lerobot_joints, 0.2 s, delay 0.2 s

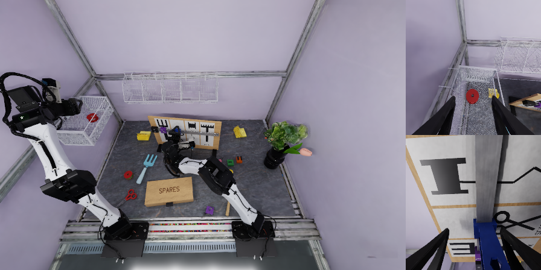R joints 54 136 95 42 61 91, 472 78 192, 99 -15 1, 2 4 -100, 84. L joints 36 109 138 -56 28 14, 445 519 437, 91 7 -41, 8 -100 0, 59. Camera -120 -66 886, 63 0 -77, -1 -100 -1
{"right_j1.pos": 53.6, "right_j2.pos": 135.8, "right_j3.pos": 95.5, "right_j4.pos": 41.6, "right_j5.pos": 61.1, "right_j6.pos": 91.1, "right_grip.pos": 90, "left_j1.pos": 35.6, "left_j2.pos": 108.6, "left_j3.pos": 137.7, "left_j4.pos": -56.3, "left_j5.pos": 28.0, "left_j6.pos": 13.7, "left_grip.pos": 63}

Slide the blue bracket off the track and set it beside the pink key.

{"right_j1.pos": 52.9, "right_j2.pos": 138.6, "right_j3.pos": 97.1, "right_j4.pos": 41.7, "right_j5.pos": 59.7, "right_j6.pos": 90.1, "right_grip.pos": 84, "left_j1.pos": 35.6, "left_j2.pos": 108.6, "left_j3.pos": 137.7, "left_j4.pos": -56.3, "left_j5.pos": 28.0, "left_j6.pos": 13.7, "left_grip.pos": 63}
